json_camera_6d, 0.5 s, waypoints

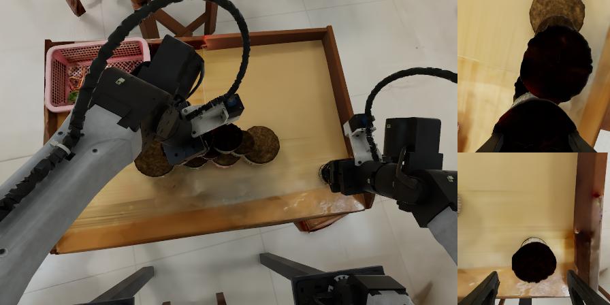R 245 38 594, -14 -6 99, 98 -11 13, 72. L -66 -24 534, 21 14 97, 38 90 -22, 50. Camera 636, 10 -27 -96
{"right": {"position": [0.245, 0.038, 0.594], "rotation": [-0.102, -0.992, -0.071, 0.985, -0.110, 0.133], "gripper": 0.072}, "left": {"position": [-0.066, -0.024, 0.534], "rotation": [0.899, -0.416, -0.137, 0.382, 0.898, -0.216], "gripper": 0.050}}

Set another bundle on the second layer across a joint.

{"right": {"position": [0.243, 0.051, 0.640], "rotation": [-0.102, -0.993, -0.067, 0.985, -0.110, 0.130], "gripper": 0.073}, "left": {"position": [-0.067, -0.023, 0.544], "rotation": [0.901, -0.419, -0.110, 0.387, 0.892, -0.233], "gripper": 0.026}}
